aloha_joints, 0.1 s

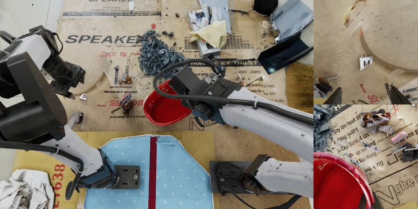R joints 45 81 46 -41 22 72, 237 -66 98, 44 -8 -90, -46 -88 -14, 5. L joints 25 105 70 -56 1 -44, 288 354 73, -1 -1 -100, 94 -35 -1, 60. Camera -10 34 716, 35 5 -94, 2 -100 -5
[0.439, 1.832, 1.214, -0.974, 0.012, -0.773, 0.65, 0.789, 1.407, 0.809, -0.708, 0.381, 1.258, 0.06]

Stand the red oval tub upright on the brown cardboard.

[0.440, 1.848, 1.197, -0.940, 0.012, -0.788, 0.65, 0.793, 1.418, 0.800, -0.695, 0.380, 1.288, 0.00]
